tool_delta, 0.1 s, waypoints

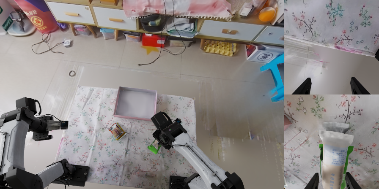R 115 831 123, -5 100 5, 72 7 -69, 43. L -444 796 154, -1 100 0, 14 0 -99, 62. Camera 920, 1 91 41, 100 -2 0

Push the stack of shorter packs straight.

R499500500499500501511 L501500500499500501500
